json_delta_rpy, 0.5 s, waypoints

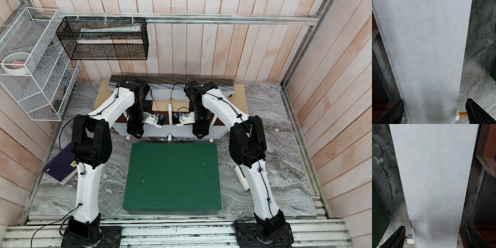R 410 -94 71, 0 0 -100, 100 -6 0, 74. L 419 169 65, -3 1 -100, -100 7 3, 74. Camera -123 -11 898, 56 -2 -83, -2 -100 1

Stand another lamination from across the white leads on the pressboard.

{"right": {"position": {"x": 1.9, "y": -0.6, "z": -5.9}, "rotation": {"roll": 0.1, "pitch": -0.7, "yaw": -0.1}}, "left": {"position": {"x": 1.2, "y": -0.8, "z": -0.7}, "rotation": {"roll": -0.5, "pitch": -1.1, "yaw": 1.2}}}
